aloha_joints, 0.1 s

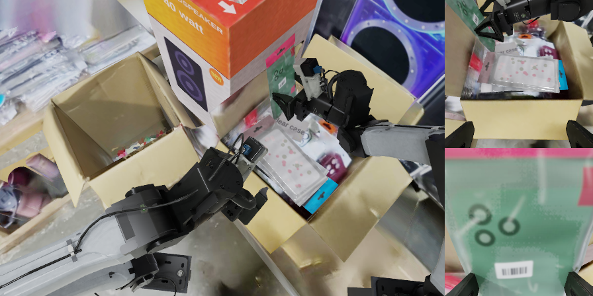R joints 28 123 65 42 -22 -6, 466 13 524, 60 76 -27, 78 -62 -1, 82. L joints -56 51 42 -33 -12 -11, 189 96 616, 58 -48 -65, -64 -77 0, 92. Camera -3 101 1200, 39 7 -92, 11 -99 -3
[-0.976, 0.892, 0.736, -0.574, -0.212, -0.187, 1.00, 0.492, 2.152, 1.132, 0.724, -0.392, -0.105, 0.88]

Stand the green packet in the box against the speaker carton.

[-0.976, 0.892, 0.736, -0.574, -0.212, -0.187, 1.00, 0.493, 2.164, 1.131, 0.710, -0.391, -0.107, 0.74]
